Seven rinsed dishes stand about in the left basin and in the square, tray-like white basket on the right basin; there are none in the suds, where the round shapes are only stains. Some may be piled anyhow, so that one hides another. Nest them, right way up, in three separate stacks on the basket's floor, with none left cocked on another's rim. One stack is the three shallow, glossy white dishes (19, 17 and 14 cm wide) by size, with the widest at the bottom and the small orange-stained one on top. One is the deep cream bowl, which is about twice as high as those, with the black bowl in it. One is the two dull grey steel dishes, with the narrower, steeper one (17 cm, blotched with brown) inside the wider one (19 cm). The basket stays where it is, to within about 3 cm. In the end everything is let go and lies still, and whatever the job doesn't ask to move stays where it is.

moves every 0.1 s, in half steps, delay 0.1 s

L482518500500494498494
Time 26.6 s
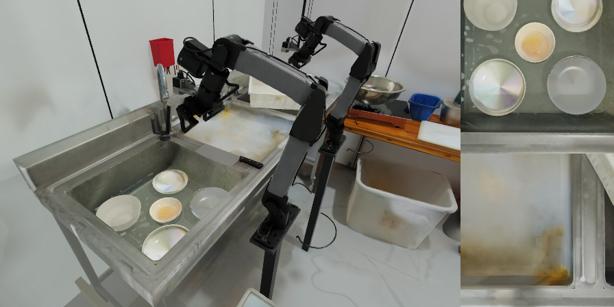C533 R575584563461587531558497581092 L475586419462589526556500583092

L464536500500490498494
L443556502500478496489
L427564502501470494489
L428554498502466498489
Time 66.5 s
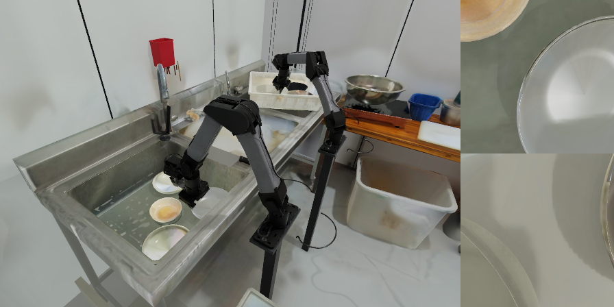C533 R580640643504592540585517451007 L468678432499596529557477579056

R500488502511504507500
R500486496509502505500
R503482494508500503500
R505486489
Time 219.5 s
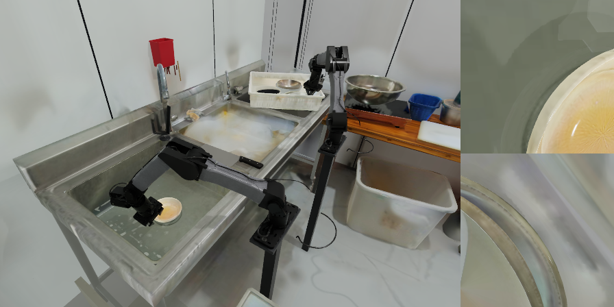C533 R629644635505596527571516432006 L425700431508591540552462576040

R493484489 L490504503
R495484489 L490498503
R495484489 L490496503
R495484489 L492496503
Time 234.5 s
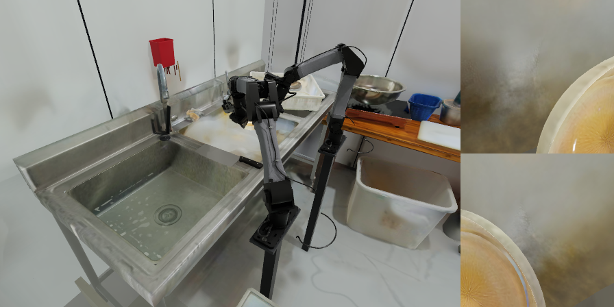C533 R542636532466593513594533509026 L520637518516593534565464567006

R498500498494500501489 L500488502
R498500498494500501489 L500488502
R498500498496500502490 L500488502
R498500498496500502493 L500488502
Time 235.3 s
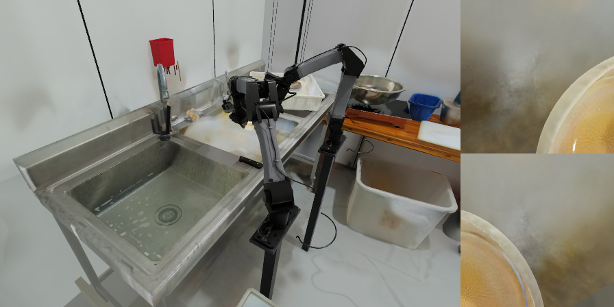C533 R542636532466593512594533508005 L519637518516593534565465567006

R496498498496500502504 L500490502
R496498498 L500490502
R496498498 L500490502
L500490502
R496498498 L502490502
R496498500 L500490502
R496498498 L500490502
R496498498 L502490502
R498498498 L502490502
R498498498 L500490502
R498498498 L502490502
R496498498 L502488502
R498498498 L502490502
R496496498 L500490502504500500535
R496498498 L502490502504500500535
R498496498 L502490498502500500520
R498494502 L503492494
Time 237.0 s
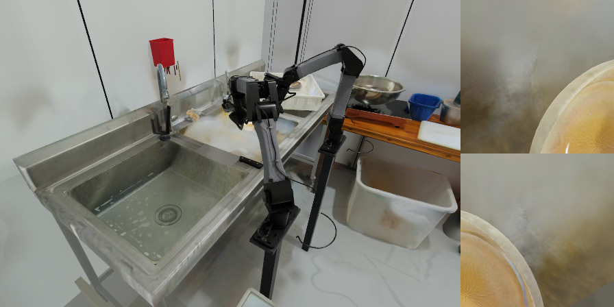C533 R542637531466594511594533508005 L519636519515592536565463566040

R498494502 L503494492
R498492502 L503494490
R498492502 L500470482
R498492502 L495446471
R498492502 L491426453
R498492502 L485412436496498502500
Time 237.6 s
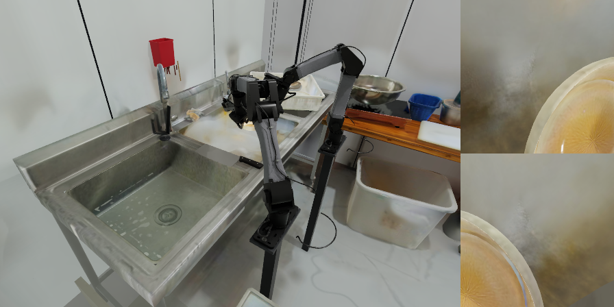C533 R542637531466594510594533508005 L519633518515592536565463566040

R498494502 L484412430
R498494502 L473432415494500503500
R498494502 L467456400489500507500
R498494502 L466478388487500507500
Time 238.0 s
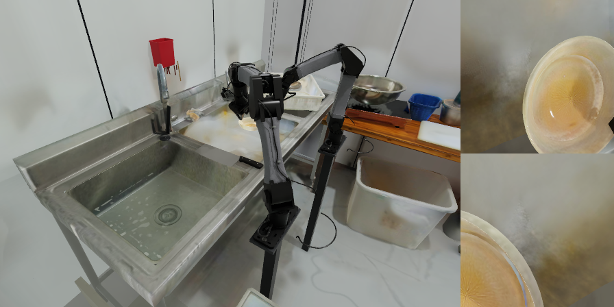C533 R542637531466594510594533508005 L517619510513591540565462565040

R498494502 L474492409485500506500
R507484513 L473494413487500507500
R517476526 L470496412489500511500
R524468535500502500500 L465498396487498513500
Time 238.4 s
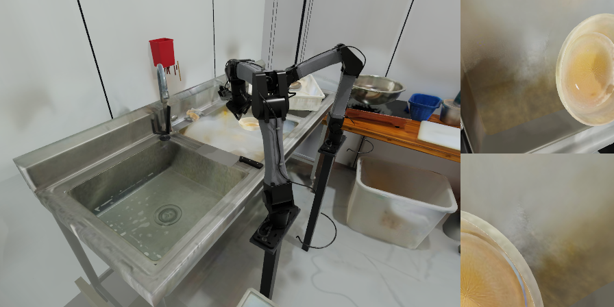C533 R543637533467594511594533506005 L515616498511592538566465566040

R521468525 L467492418491498511500
R529454527502502502500 L467488420492500513522
R534440536502502502500 L467494414491500513522
R543428551504506502500 L465500398488500515511
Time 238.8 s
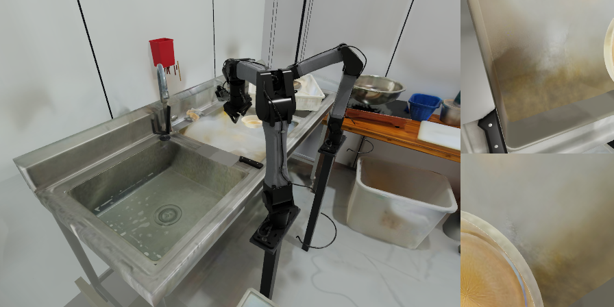C533 R548635539469595511595530502005 L511613487506592538567468567061

R532436540504504504500 L469498418491500513500
R536442536504502500500 L469496418491500513500
R542444537502504498500 L469498414489500513500
R551438550502508498500 L467502400487500513500
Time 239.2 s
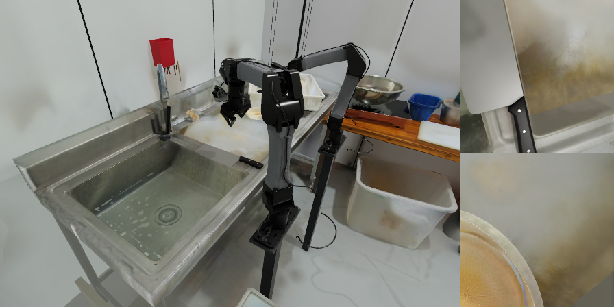C533 R553628548470594514595530497005 L507610476500592539568471568061

R542442539 L472502412487500511500
R542442535502504500500 L476500411487502511500
R544444537502504498500 L476504405485502510500
R551440548502508496500 L474506392483500510500
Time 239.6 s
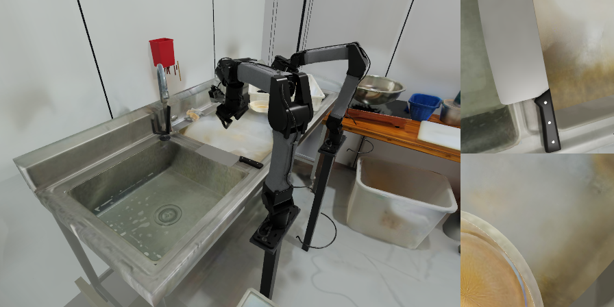C533 R560622557472595517595530490005 L503608466494592540569475568061

R542448537502506498500 L480506407483500508500
R544454535500506496500 L484506412483502506500
R548458538499506494500 L484508410483504506500
R555456550501510494500 L481510399483502504500
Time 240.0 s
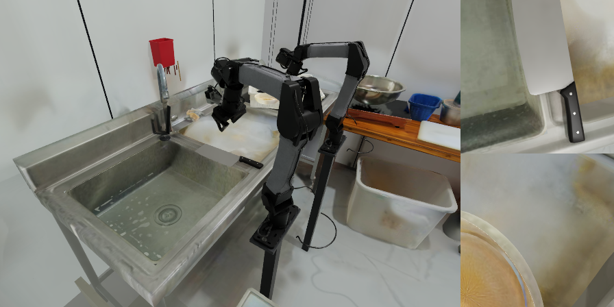C533 R567615566475594521594529483005 L498606455488591539569480570061

R542466541501506494500 L487510414484502502500
R542478539497506492500 L494508425486504502500
R546482541495508491500 L498512431486506500500
R552476554497512492500 L496514425484504498500
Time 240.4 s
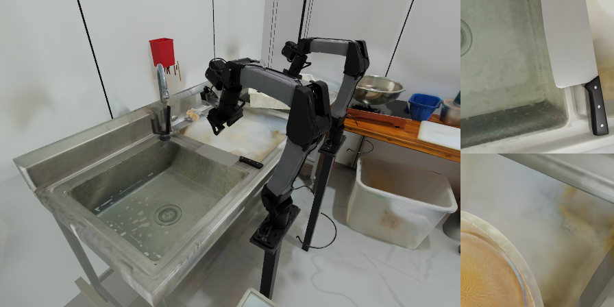C533 R574611575478595524593527476005 L494604445482591538569484571061

R542478543499508494500 L501512436486504496500
R540480541499506494500 L506512446487506494500
R543484545497508492500 L509516455489506493500
R552484558497512492500 L509516455489506491500
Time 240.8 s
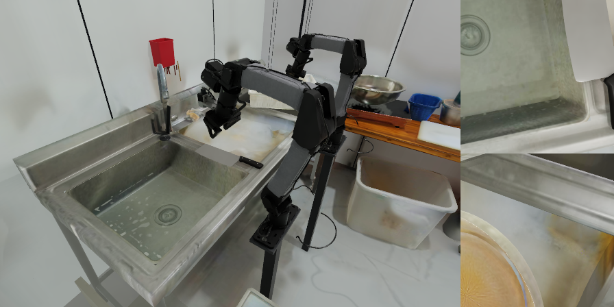C533 R582607584482595526591526469005 L492603438479591536569488571061

R541488547497508494500 L512514461491506489500
R544490543497508494500 L515514472493506489500
R547492545497510492500 L518514482493506489500
R554490558497512492500 L520514486495504489500
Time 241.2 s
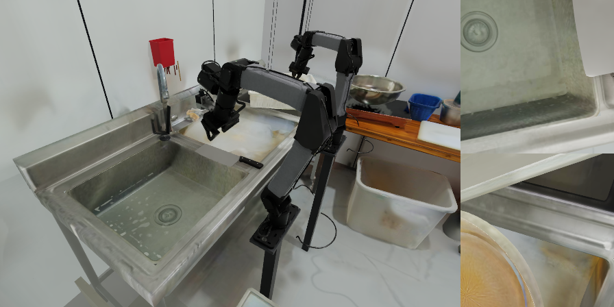C533 R589606594486595526589524461005 L491603435479591535570489571061

R543494547497510492500 L518514486495504489500
R543496545497510492500 L518514486495502489500
R547498547497510492500 L518516486493502489500
R558498559497512492500 L518516486493502489500
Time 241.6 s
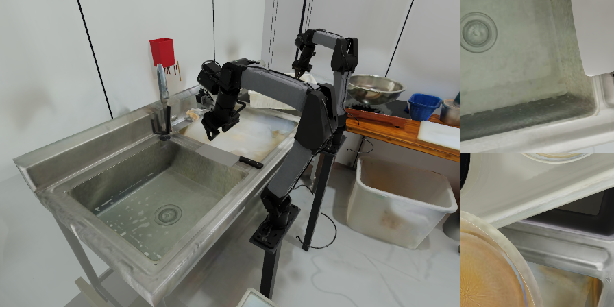C533 R596605603489596527586523454005 L491603435479591535570489571061

R549500548497510492500 L518516486493502489500
R547504545495510489500 L518516486493502489500
R547504547495510489500 L518516486493502489500
R556504561497512490500 L518516486493502489500
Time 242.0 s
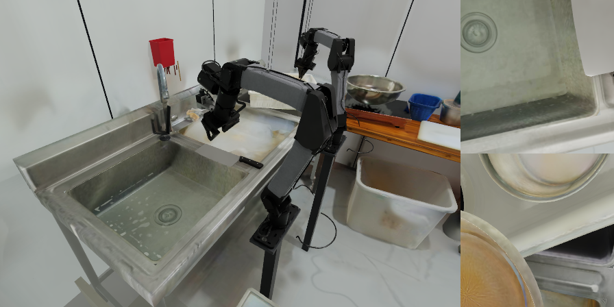C533 R603605613492596528583522448005 L491603435480592535570489571061

R553506546495512489500 L515514488495502489500
R554512542495510489500 L511510491497502492500
R551516544493510489500 L505506494
R556520555493512489500 L502504496
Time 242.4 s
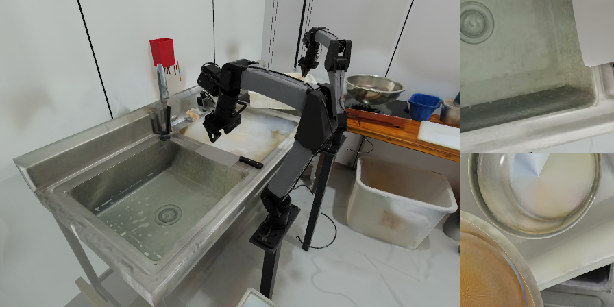C533 R611607623496596528579520442005 L493604433483593533570488570061

R547520544493510489500 L500504498
R545536533493508489500 L500504498
R543548529491508489500 L500504498
R542554535493510491500 L500504498
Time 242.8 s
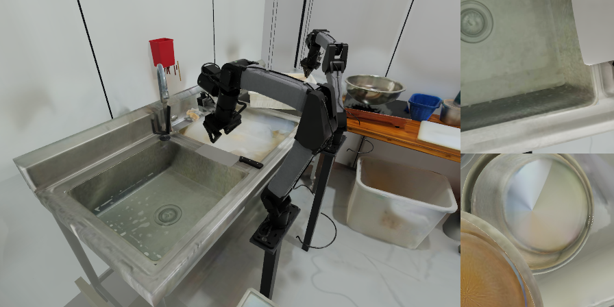C533 R617611631500596527576518437005 L493604433483593533570488570061

R536544534495508491500 L500504498
R529542529499506492500
R521534528505504492500
R517532528505504492500
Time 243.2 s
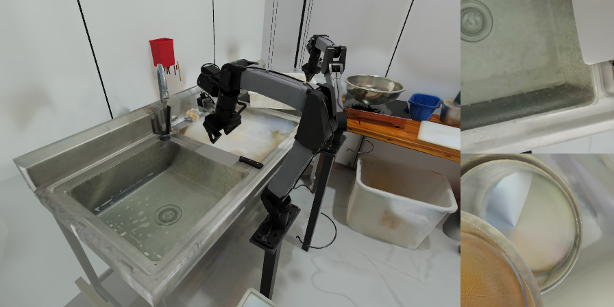C533 R622618635502597524573514434005 L493604433484593533570487570061

R518538522503504492500
R516532520503504492500
R515536514501504494500
R511532511501504494500
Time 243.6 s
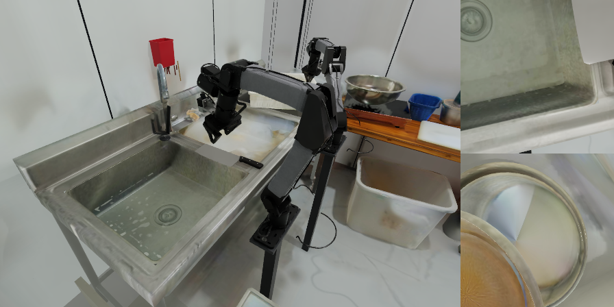C533 R623622636503597524573514433005 L493604433484593533570487570061

R511530509501504494500
R509528507501502494500
R509526507
R509518505503502494500
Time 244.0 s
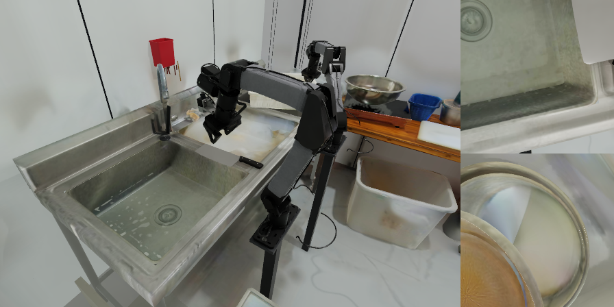C533 R623627637504597523573513433005 L493604433484593533570487570061

R509510507503502494500
R509502505503502494500
R509498505503502494500
R509498505503502494500
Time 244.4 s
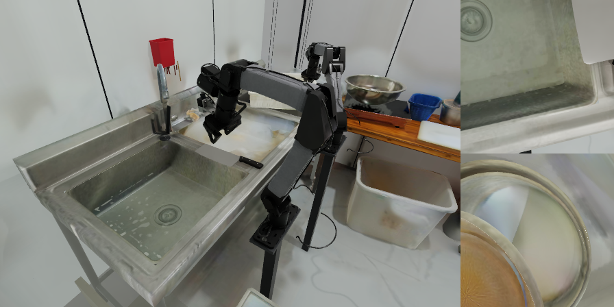C533 R623628637504597523573513433005 L493604433484593533570487570061

R509498505503502494500
R509498505503502494500
R509498505503502494500
R509498505503502494500
R508498503
R506498503
hold
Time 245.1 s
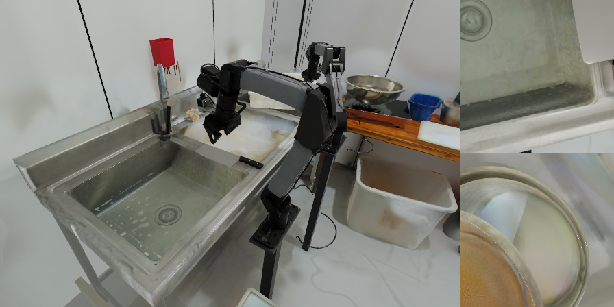C533 R624628638506597524573513433005 L493604433484593533570487570061

hold
hold
R504516498
R504534498
R504548496502500498500
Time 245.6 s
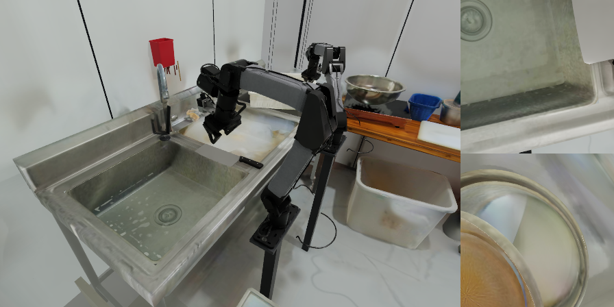C533 R624631637506597523573512432005 L493604433484593533570487570061

R504540498
R501522506510500499500
R501496512514498500500
R501488512514498500500
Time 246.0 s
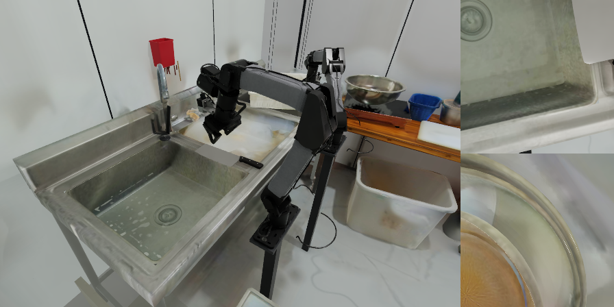C533 R625642636507598520572509432005 L493604433484593533570487570061

R501484508512498499500
R502488504510498499500
R502492502508498499500
R500492500506498499500
